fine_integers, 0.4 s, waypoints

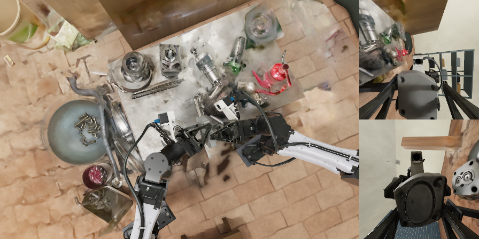R 189 -81 300, 38 91 17, 18 11 -98, 72. L 224 -75 311, 12 -99 -9, -21 -12 97, 91. Camera 216 14 894, 11 -8 -99, -56 -83 0
18939,-8051,29994,-14013,1849,-4345,7174,22416,-7453,31057,16698,-872,2677,9100

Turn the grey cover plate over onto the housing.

18983,-8160,30124,-13971,1887,-4436,3043,22410,-7450,31059,16685,-868,2652,8776
